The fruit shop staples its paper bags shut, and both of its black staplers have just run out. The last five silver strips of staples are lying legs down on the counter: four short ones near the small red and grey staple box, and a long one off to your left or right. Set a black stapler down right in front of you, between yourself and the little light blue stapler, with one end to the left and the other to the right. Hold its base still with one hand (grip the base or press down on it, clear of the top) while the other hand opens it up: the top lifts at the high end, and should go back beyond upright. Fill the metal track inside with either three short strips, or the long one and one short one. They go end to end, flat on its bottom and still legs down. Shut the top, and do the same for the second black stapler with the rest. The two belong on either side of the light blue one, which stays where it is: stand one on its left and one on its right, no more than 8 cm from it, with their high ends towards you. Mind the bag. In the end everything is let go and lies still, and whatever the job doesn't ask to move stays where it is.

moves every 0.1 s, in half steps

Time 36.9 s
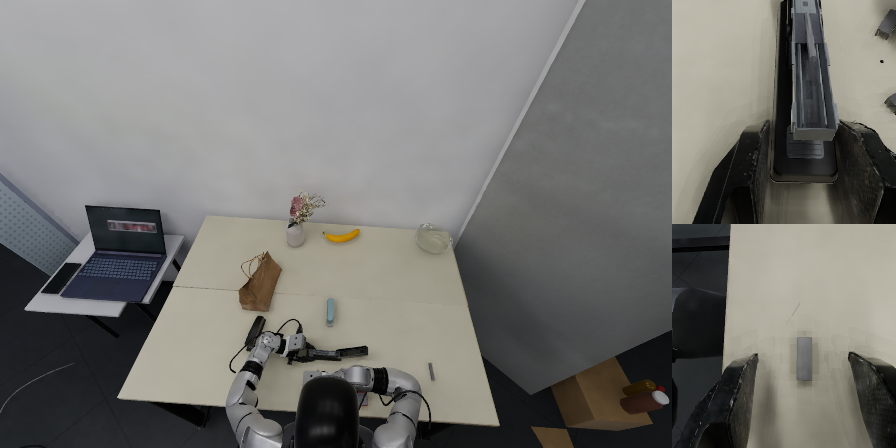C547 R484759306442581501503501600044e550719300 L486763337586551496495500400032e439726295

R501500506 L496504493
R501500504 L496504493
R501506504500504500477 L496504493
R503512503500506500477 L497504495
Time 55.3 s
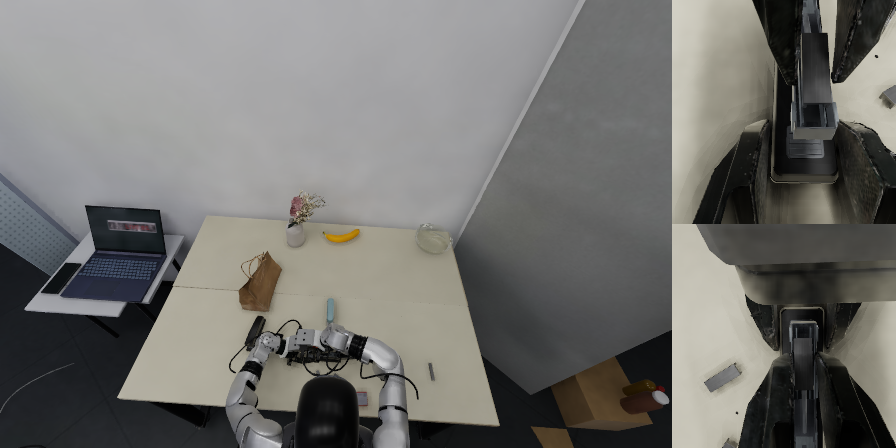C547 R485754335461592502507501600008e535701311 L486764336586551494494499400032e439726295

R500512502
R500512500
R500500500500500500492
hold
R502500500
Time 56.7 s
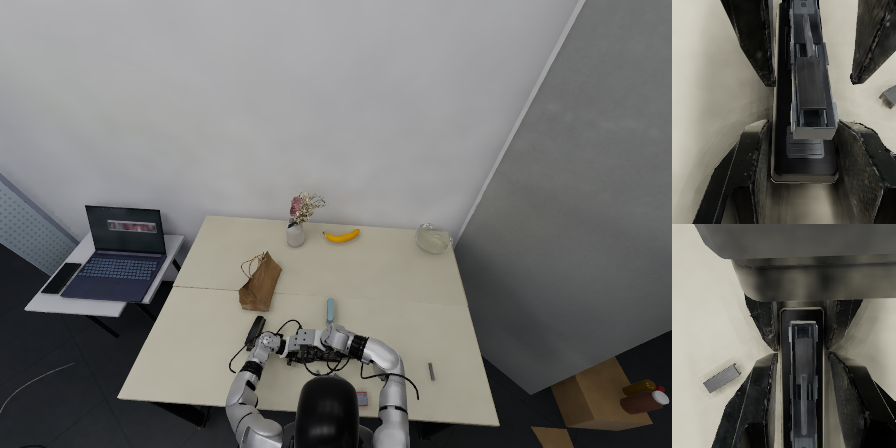C547 R485754335460592502507501600023e537701311 L486764336586551494493500400032e439726295

hold
R515484501
R530468497502502500500
R547470492502508508500
R550480485501512516500
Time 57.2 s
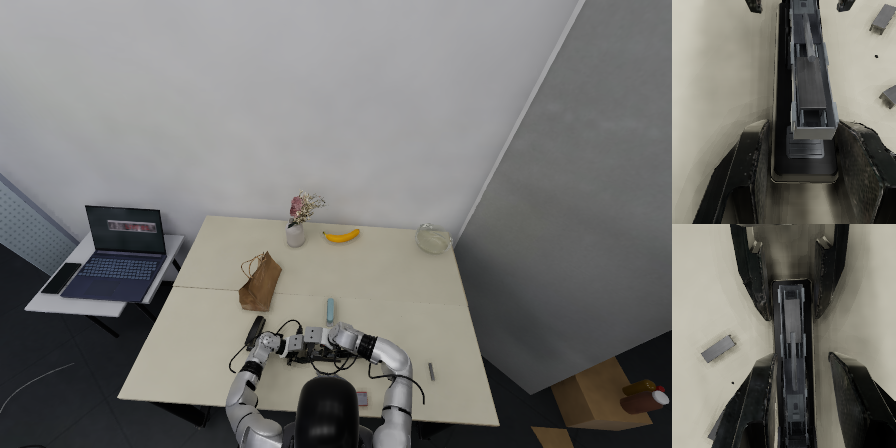C547 R492751335459591505511500599023e543701309 L486764336586551494493500400032e439726295

R543492480501520524500
R528492479505524530500
R514488480507526531500
R507486484508526529500
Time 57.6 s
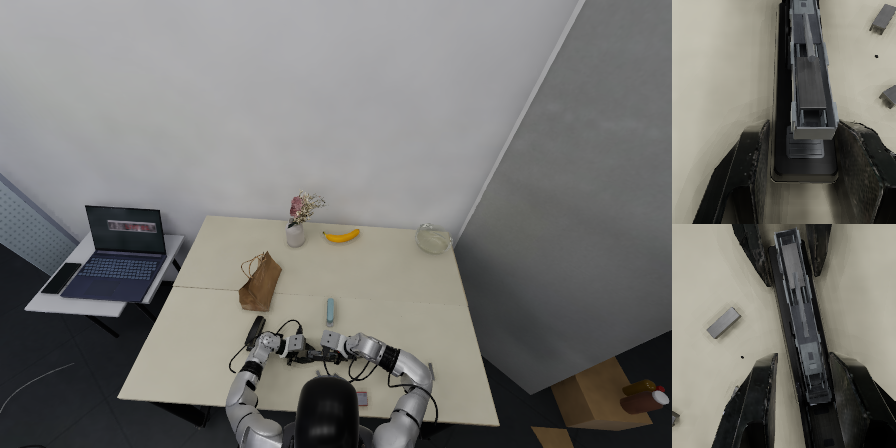C547 R499752332448584514527501596023e556707302 L486764336586551494493500400032e439726295

R499484486510526526500
R497486488510526525500
R495486489509526523500
R494488489508526519500
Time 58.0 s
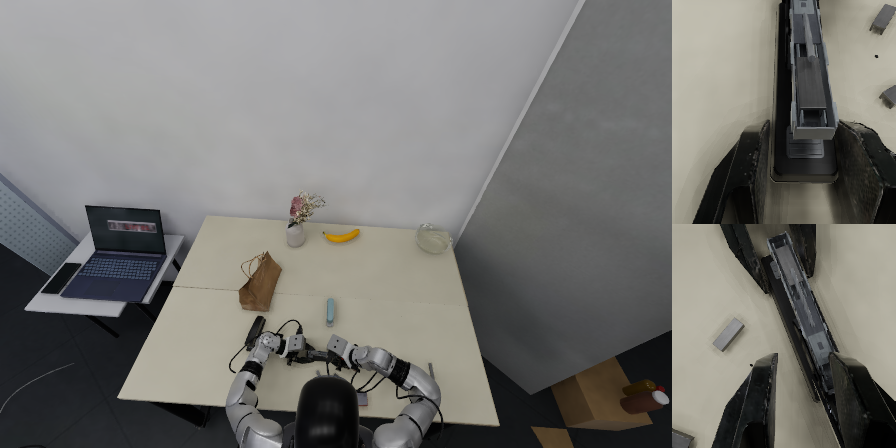C547 R500752330442576528543500590023e561713296 L486764336586551494493500400032e439726295

R493490487510526516500
R491492488507524515500
R491494486506524511500
R489494488506524509500
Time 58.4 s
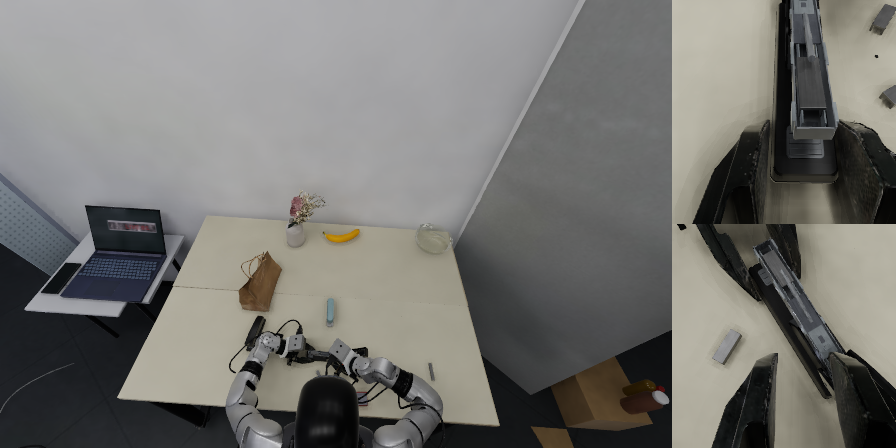C547 R500752329443571541558499582023e563719291 L486764336586551494493500400032e439726295

R486496483504522509500
R486498483502520508500
R486500483501520506500
R484502481501520506500e476538485
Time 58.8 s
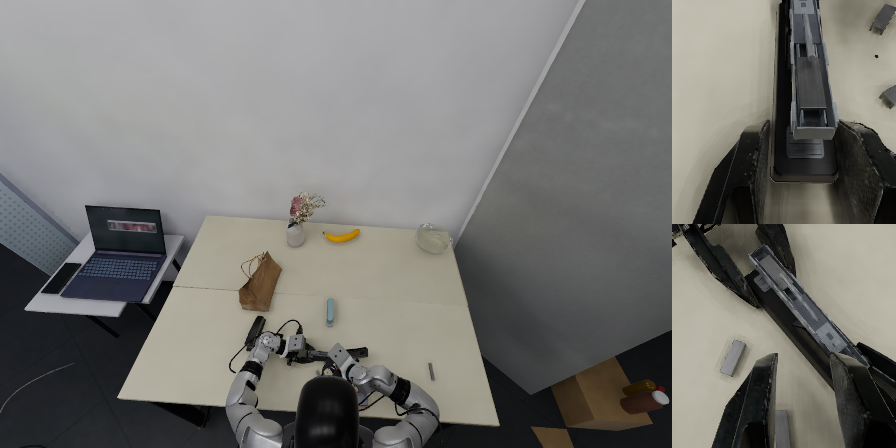C547 R499753327448569551569498572023e561724288 L486764336586551494493500400032e439726295

R484504481499520504500e472538486
R486504483498520502500
R485506481498520498500
R483510477496520499500
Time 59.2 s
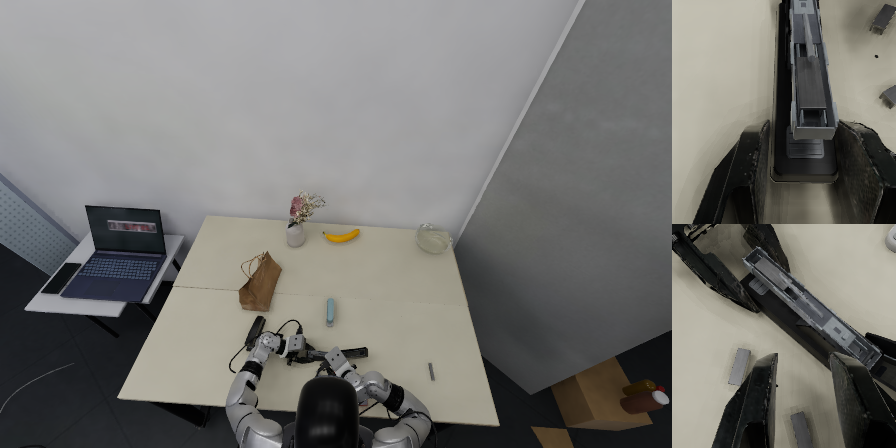C547 R498753326456568558579498562023e556729286 L486764336586551494493500400032e439726295

R476514473494520499500
R473516471491520498500
R472518473491514498500
R474518475491508498500
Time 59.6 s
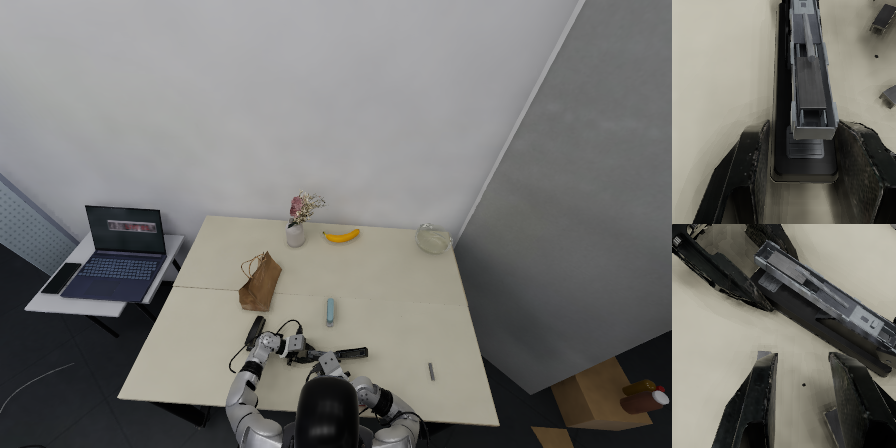C547 R494756324465570562586498551023e549734285 L486764336586551494493500400032e439726295

R479518478494504499500
R479514480496504501500
R482512483498504500500
R480510484498502500500
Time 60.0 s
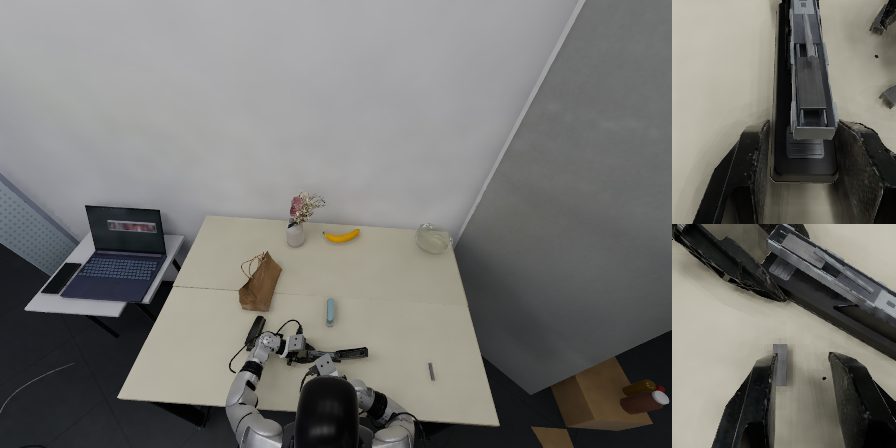C547 R492758322468572561588498548023e546736284 L486764336586551494493500400032e439726295

R480510484496502501500
R482508483
R486506485
R489502488
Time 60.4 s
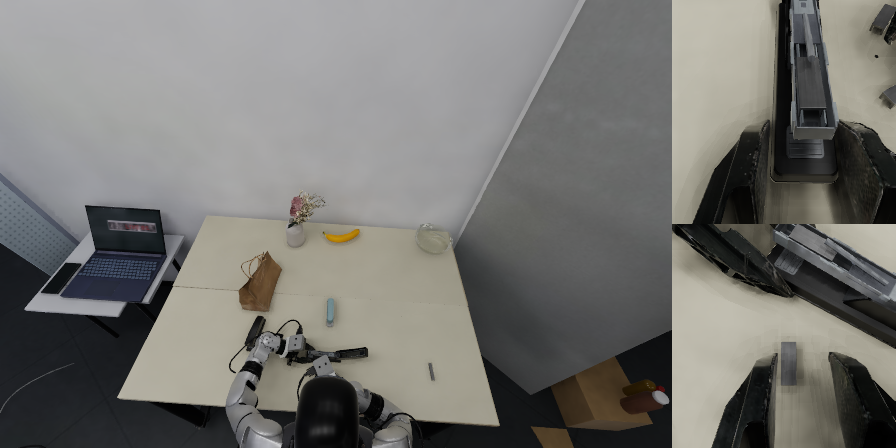C547 R491759322470573561589498546023e544737283 L486764336586551494493500400032e439726295

R489500488
R489500488
R489498488
R489498488
R489498488
R489498488
R489498488
R489500488
R489500488
R490498490
R492498492
R492498490
R492498490
R492498492
R492498492
R492498492
R492498492
R492498492
R492498492
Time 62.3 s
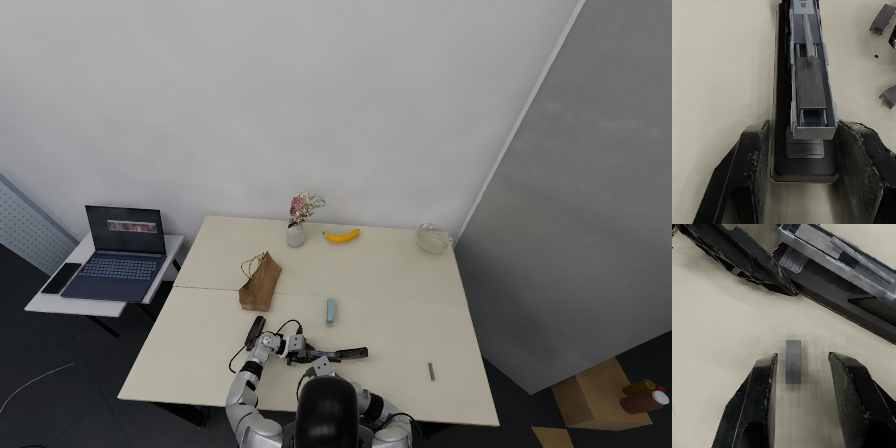C547 R490759321469573561589499547023e544737283 L486764336586551494493500400032e439726295

R492500493
R495500495
R497500497
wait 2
R501506496
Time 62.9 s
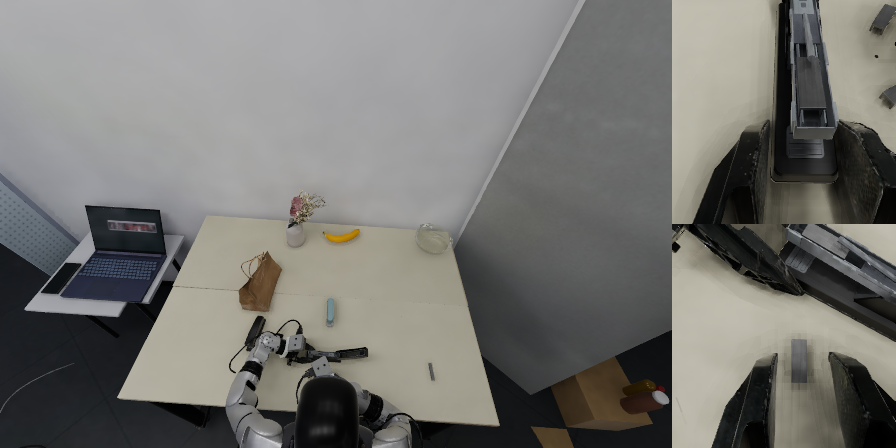C547 R490759320468573561588499547023e544737283 L486764336586551494493500400032e439726295

R501512494500502500500
R503512495
R505512497
R503514497
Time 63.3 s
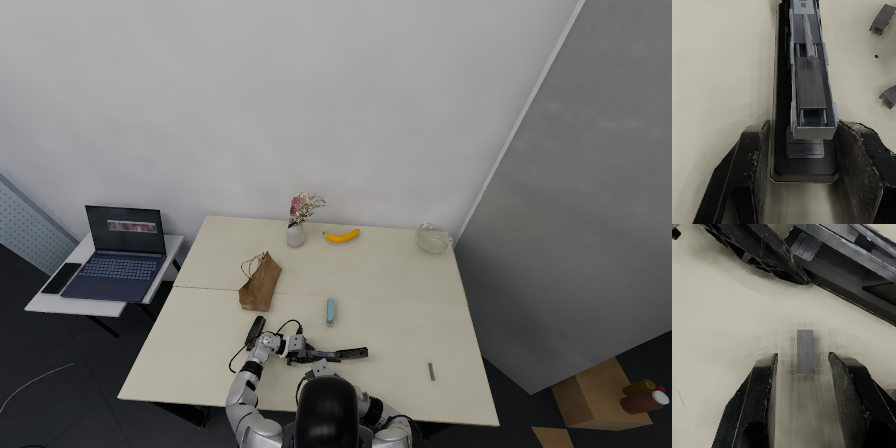C547 R489761319468573560588500547023e544738281 L486764336586551494493500400032e439726295

R506512499
R504512501
R506516501500502498500
R506520501
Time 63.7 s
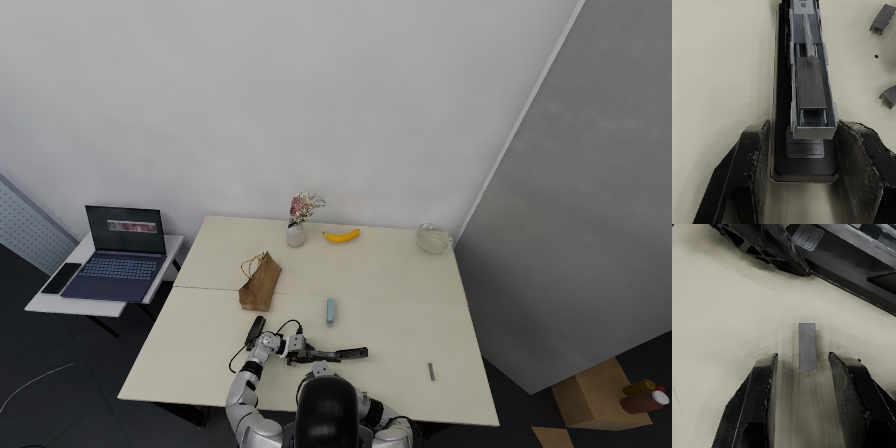C547 R490763319468573561589500546023e544738280 L486764336586551494493500400032e439726295

R506520501
R504518501
R504516501
R506518501
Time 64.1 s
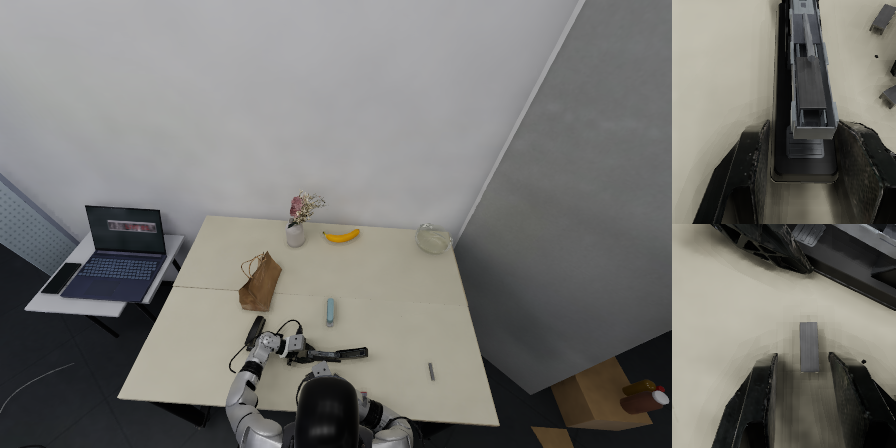C547 R489764319468572562589501546023e545738279 L486764336586551494493500400032e439726295

R500500500500500500500
R500500500
R504500499
hold
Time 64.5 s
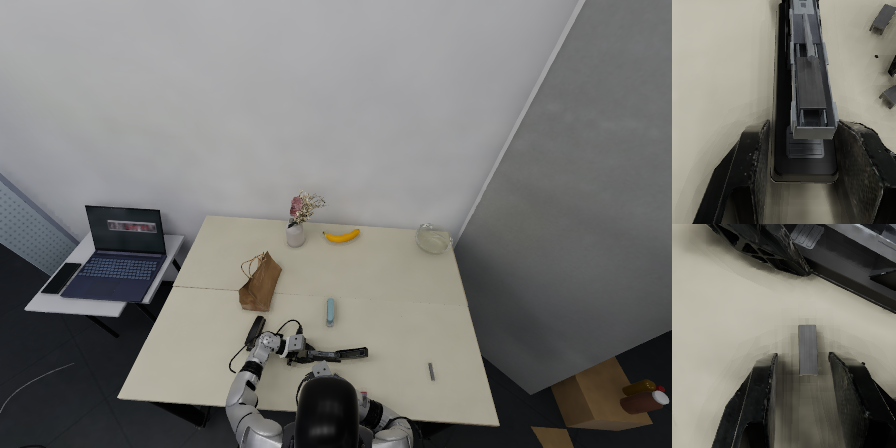C547 R489764319468572562589500546023e545738279 L486764336586551494493500400032e439726295

hold
hold
hold
R500500502
